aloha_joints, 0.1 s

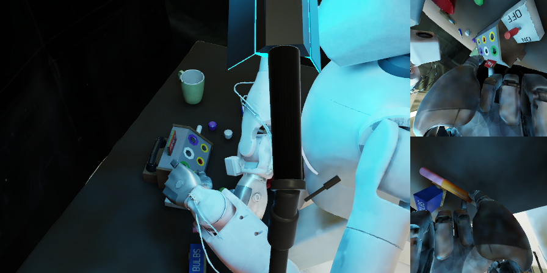R joints 94 5 -39 92 -137 -3 -7, 278 194 43, 38 17 -91, 18 -98 -11, 18, tips -38 -88 195, -36 -112 195, -20 -80 96, 0 -81 91, 19 -87 80. L joints 19 -61 50 110 -96 -3 -8, 428 135 134, 16 -69 -71, 99 10 12, 28, tips -41 82 197, -40 120 198, -19 77 100, 2 78 95, 21 84 84. Camera 150 739 984, 25 -63 -73, -93 -36 0
[0.338, -1.061, 0.876, 1.920, -1.677, -0.048, -0.135, 0.29, -0.041, 0.082, 0.197, -0.040, 0.120, 0.198, -0.019, 0.077, 0.100, 0.002, 0.078, 0.095, 0.021, 0.084, 0.084, 1.649, 0.080, -0.683, 1.598, -2.389, -0.050, -0.117, 0.19, -0.038, -0.088, 0.195, -0.036, -0.112, 0.195, -0.020, -0.080, 0.096, 0.000, -0.081, 0.091, 0.019, -0.087, 0.080]

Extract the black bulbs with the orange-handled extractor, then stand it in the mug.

[0.338, -1.061, 0.876, 1.920, -1.677, -0.048, -0.135, 0.28, -0.041, 0.082, 0.197, -0.041, 0.120, 0.198, -0.019, 0.077, 0.100, 0.002, 0.078, 0.095, 0.021, 0.084, 0.084, 1.652, 0.005, -0.660, 1.644, -2.341, -0.072, -0.127, 0.00, -0.038, -0.088, 0.195, -0.036, -0.112, 0.195, -0.020, -0.080, 0.096, 0.000, -0.081, 0.091, 0.019, -0.087, 0.080]
